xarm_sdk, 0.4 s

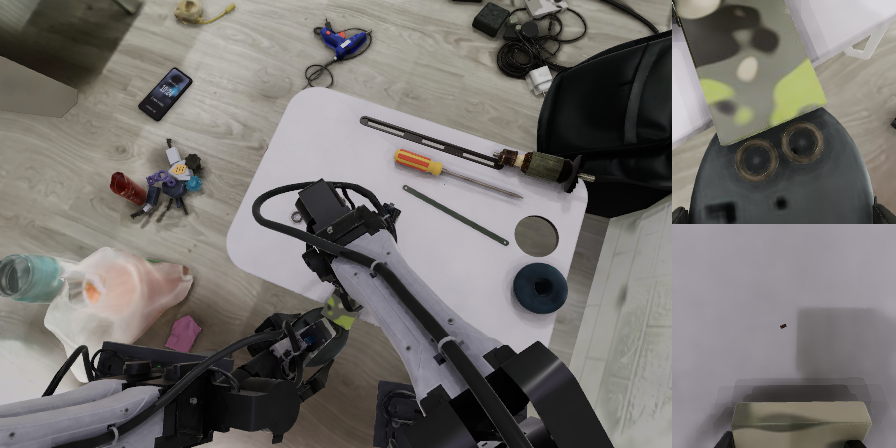R 205 -60 22, -6 -2 -100, -39 -92 4, 47. L 99 4 4, 45 -47 -76, -73 -68 -1, 86. Camera 141 -76 667, 23 9 -97, 12 -99 -6
right.set_servo_cartesian([205.1, -59.8, 22.3, 177.8, 2.5, -23.0])
right.set_gripper_position(431)
left.set_servo_cartesian([98.5, 3.6, 4.4, -179.4, -40.5, -47.3])
left.set_gripper_position(793)

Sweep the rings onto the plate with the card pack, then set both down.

right.set_servo_cartesian([177.3, -52.4, 22.1, 178.9, 1.7, -35.2])
right.set_gripper_position(23)
left.set_servo_cartesian([98.5, 3.4, 4.4, -179.4, -40.5, -47.4])
left.set_gripper_position(415)
